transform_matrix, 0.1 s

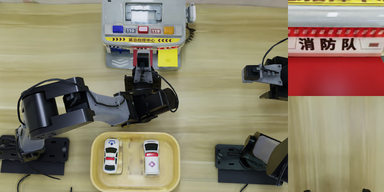R 178 -314 137, -1 37 -93, 100 1 0, 55. L 263 4 44, 93 0 -36, 1 -100 3, 14. Camera -87 -10 1053, 24 1 -97, 4 -100 0
right matrix: -0.005 1.000 -0.007 0.178 0.929 0.008 0.371 -0.314 0.371 -0.005 -0.929 0.137; gripper: 0.055
left matrix: 0.359 0.010 0.933 0.263 0.028 -1.000 -0.001 0.004 0.933 0.027 -0.359 0.044; gripper: 0.014

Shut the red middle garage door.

right matrix: -0.004 1.000 -0.006 0.178 0.929 0.006 0.371 -0.314 0.371 -0.004 -0.929 0.137
left matrix: 0.311 0.009 0.951 0.283 0.002 -1.000 0.009 0.004 0.951 -0.001 -0.311 0.039
